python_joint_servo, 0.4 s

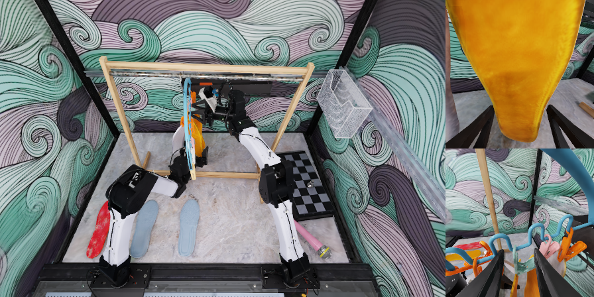R joints 21 134 130 5 -56 -2, 522 58 360, 21 98 1, 98 -21 6, 42. L joints -29 126 61 63 -13 -5, 513 53 140, 95 -30 -2, -29 -95 8, 79. Camera -129 -61 880, 65 0 -76, 0 -100 0
right.servo_j([0.368, 2.341, 2.273, 0.090, -0.985, -0.040])
right.gripper.move(0.042)
left.servo_j([-0.512, 2.191, 1.059, 1.105, -0.218, -0.083])
left.gripper.move(0.079)

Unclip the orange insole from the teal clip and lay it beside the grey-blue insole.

right.servo_j([0.367, 2.393, 2.286, 0.079, -0.986, -0.035])
right.gripper.move(0.043)
left.servo_j([-0.509, 2.197, 1.065, 1.093, -0.213, -0.090])
